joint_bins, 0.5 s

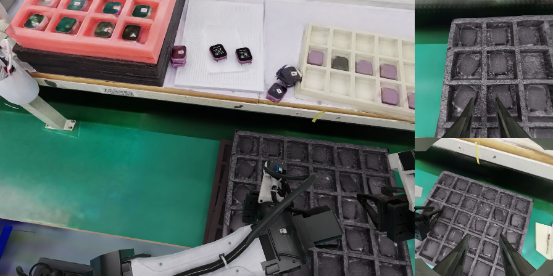R joints -20 72 76 -66 -21 -34, 291 -338 248, 54 20 -82, 34 -94 0, 49. L joints -67 137 131 -69 -32 -62, 285 -140 124, 58 2 -82, 0 -100 -2, 33. Camera 170 -23 699, 40 6 -92, 14 -99 0

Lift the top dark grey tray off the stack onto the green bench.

128 128 128 128 128 128 138 128 126 113 142 128 128 90
